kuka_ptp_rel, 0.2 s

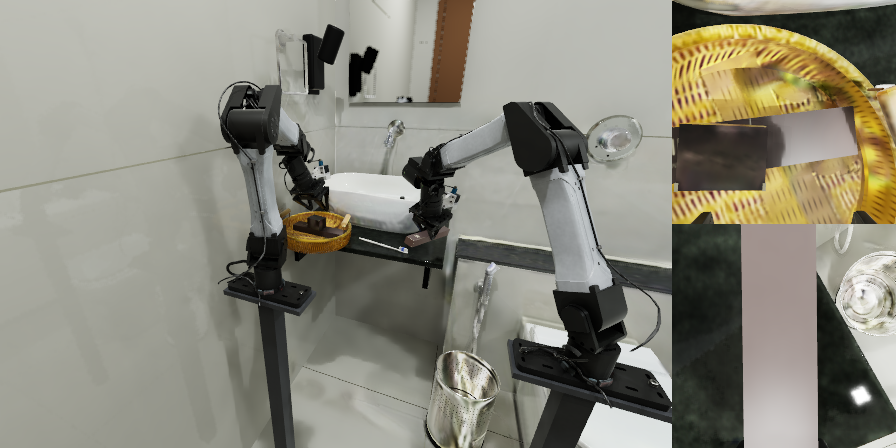R joints 46 118 91 -46 17 75, 350 -14 70, 39 0 -92, -48 -85 -20, 28. L joints 14 83 57 -43 19 20, 324 334 115, 41 -22 -88, -21 -97 15, 63. Camera -502 -73 429, 86 36 -38, 39 -92 0

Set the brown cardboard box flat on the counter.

R: PTP_REL {A1 0.20, A2 2.91, A3 1.92, A4 -1.40, A5 1.57, A6 0.21}
R: GRIP(26.5)
L: PTP_REL {A1 0.13, A2 0.06, A3 -0.99, A4 2.02, A5 -0.95, A6 0.64}
L: GRIP(64.1)
